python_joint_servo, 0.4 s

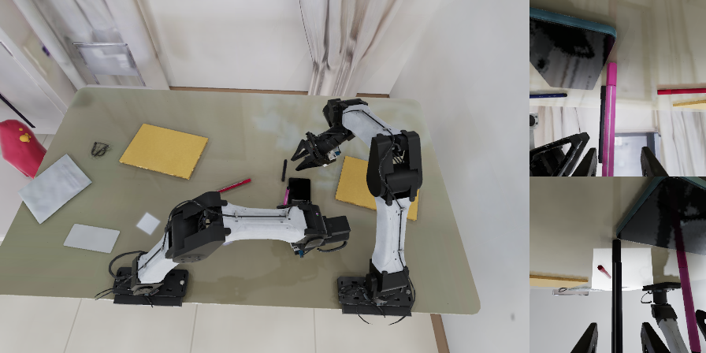R joints 13 128 101 -72 -49 79, 360 -93 97, -27 71 -65, -94 -35 1, 36. L joints -77 125 97 -64 -49 86, 215 -62 96, 74 19 -65, -26 96 -1, 36. Camera -127 -1 869, 49 1 -87, 4 -100 1
right.servo_j([0.229, 2.238, 1.769, -1.258, -0.851, 1.377])
right.gripper.move(0.036)
left.servo_j([-1.346, 2.184, 1.688, -1.111, -0.862, 1.498])
left.gripper.move(0.036)

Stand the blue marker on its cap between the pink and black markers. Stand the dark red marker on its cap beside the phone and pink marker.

right.servo_j([0.231, 2.235, 1.899, -1.314, -0.553, 1.417])
right.gripper.move(0.030)
left.servo_j([-1.307, 2.029, 1.543, -1.043, -0.680, 1.296])
left.gripper.move(0.030)
